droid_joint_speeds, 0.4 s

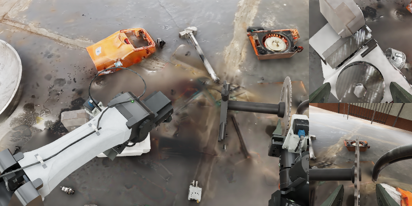R joints -16 79 15 55 -3 -14, 360 -383 145, 97 -21 -16, -17 -96 22, 51. L joints -44 116 99 -78 -31 -104, 325 100 120, 30 42 -86, 85 -53 4, 92. Camera 63 -29 800, 47 3 -88, 5 -100 0

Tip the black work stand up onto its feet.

[0.00, -0.01, 0.00, -0.01, 0.00, 0.00, 0.45, 0.00, 0.00, -0.01, 0.00, 0.00, 0.00, 0.00]
